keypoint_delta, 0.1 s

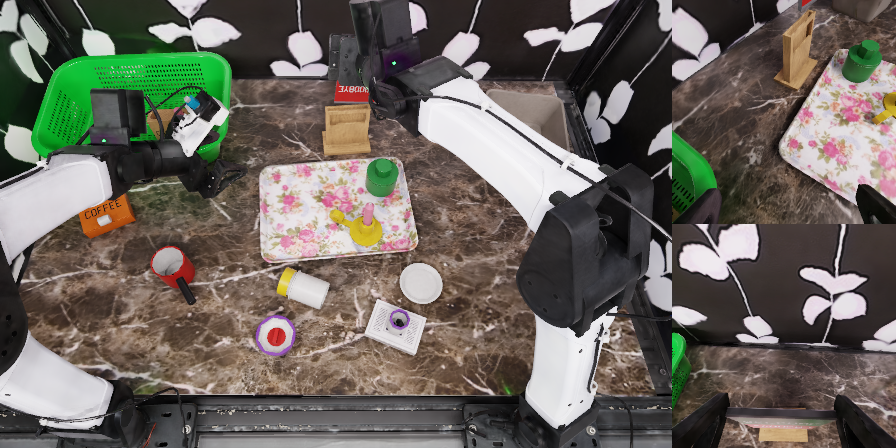R 51 465 552, -12 47 88, 99 10 8, 75. L -186 585 432, 64 58 51, 62 0 -79, 92. Camera 719, 1 89 45, 100 -1 0

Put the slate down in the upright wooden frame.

R498500508504492501479502499 L500500500502501496497501503
